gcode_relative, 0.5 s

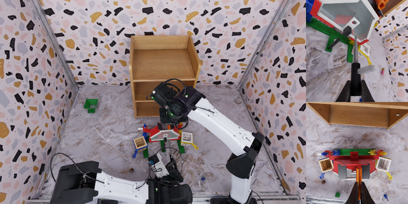R 299 -23 256, 39 2 -92, 9 -100 1, 3. L 148 -33 138, 87 -30 -40, 8 -70 71, 15. Camera -127 69 883, 64 -3 -77, -2 -100 2

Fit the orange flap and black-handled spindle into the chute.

T1 G91 G1 X0.1 Y0.1 Z-0.6 A0.2 B0.2 C-0.2 S0.0
T2 G91 G1 X4.8 Y5.3 Z-3.8 A1.4 B0.1 C0.4 S0.0
